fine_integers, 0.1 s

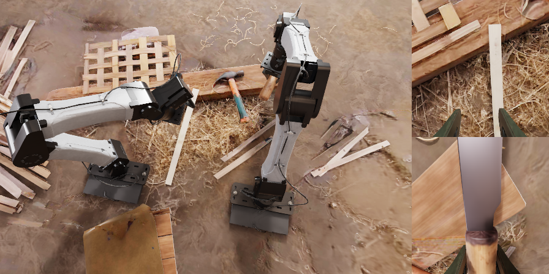R 419 -218 94, 7 -4 -100, -29 -96 2, 31. L 201 94 123, 50 -5 -86, -12 -99 -1, 44. Camera -203 -81 872, 41 7 -91, 20 -98 2
41889,-21755,9408,30791,-4521,1088,3067,20118,9399,12295,30069,-1777,8119,4445

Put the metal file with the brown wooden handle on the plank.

41259,-20492,7100,31063,-4019,211,0,19884,8440,11076,30110,-1155,8547,4398
